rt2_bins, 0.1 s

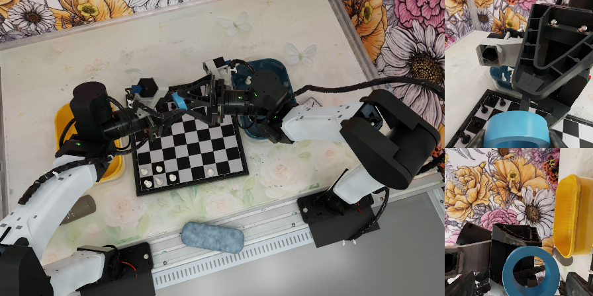R 303 17 202, 30 95 1, 0 1 -100, 81. L 305 40 193, 25 -92 -29, -96 -26 2, 47. Camera -3 14 792, 28 -8 -96, -27 -96 0

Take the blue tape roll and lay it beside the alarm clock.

0 128 127 127 127 128 127 61 128 128 128 128 128 128 248
